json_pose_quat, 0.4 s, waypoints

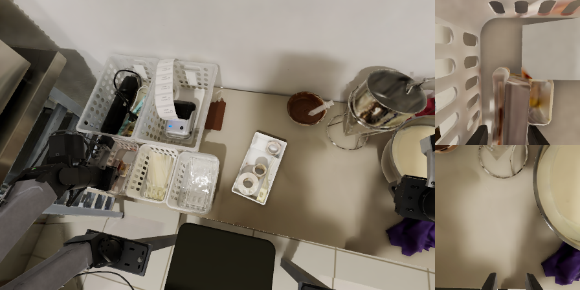R 273 -336 203, 41 0 -91, 0 -100 0, 26. L 210 388 32, 24 10 -96, -3 -99 -11, 36. Camera 140 -34 671, 33 16 -93, 20 -98 -10
{"right": {"position": [0.273, -0.336, 0.203], "rotation": [0.002, 0.978, 0.001, 0.210], "gripper": 0.026}, "left": {"position": [0.210, 0.388, 0.032], "rotation": [0.055, -0.991, 0.023, -0.122], "gripper": 0.036}}

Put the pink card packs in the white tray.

{"right": {"gripper": 0.027}, "left": {"position": [0.209, 0.388, 0.030], "rotation": [0.053, -0.991, 0.023, -0.118], "gripper": 0.022}}
